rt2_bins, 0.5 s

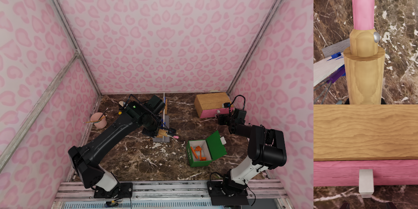R 425 -382 83, 80 6 -59, 8 -100 0, 39. L 226 65 255, 20 -27 -94, -88 38 -30, 27. Camera -114 59 873, 64 1 -77, -1 -100 -2

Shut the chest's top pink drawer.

0 128 126 127 127 131 127 144 128 128 128 128 128 128 208
